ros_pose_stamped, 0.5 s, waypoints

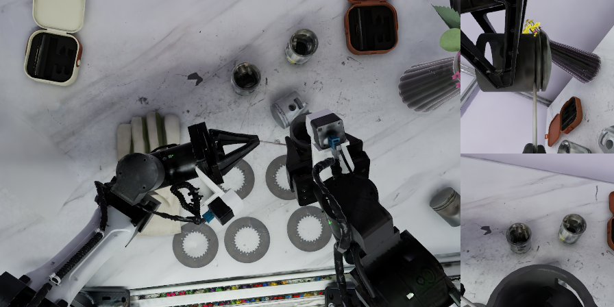R 326 -120 259, 77 23 -60, 31 -95 4, 57. L 323 -34 214, 28 -96 3, -42 -15 -90, 2. Camera 274 12 865, 5 -2 -100, -1 -100 2
right_pose: {position: {x: 0.3263, y: -0.1205, z: 0.2589}, orientation: {x: -0.882, y: -0.152, z: -0.443, w: 0.051}}
right_gripper: {position: 0.0569}
left_pose: {position: {x: 0.3232, y: -0.0344, z: 0.2136}, orientation: {x: 0.253, y: -0.647, z: 0.716, w: 0.063}}
left_gripper: {position: 0.0019}

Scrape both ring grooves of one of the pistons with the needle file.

right_pose: {position: {x: 0.3255, y: -0.1219, z: 0.2581}, orientation: {x: -0.883, y: -0.150, z: -0.442, w: 0.048}}
right_gripper: {position: 0.0165}
left_pose: {position: {x: 0.3281, y: -0.0308, z: 0.2096}, orientation: {x: 0.268, y: -0.646, z: 0.712, w: 0.060}}
left_gripper: {position: 0.0000}
